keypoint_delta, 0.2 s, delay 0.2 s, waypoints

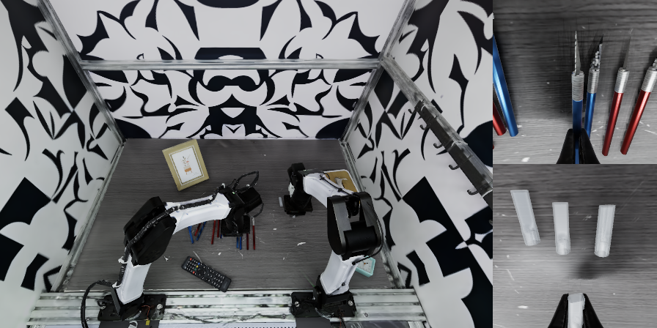R 194 852 432, -5 100 -1, 100 5 0, 11. L -24 859 351, 6 100 0, 100 -6 1, 7. Camera 885, 1 78 63, 100 -1 0

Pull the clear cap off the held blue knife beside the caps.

R512506497520501500499498501 L499513498477501500491498500
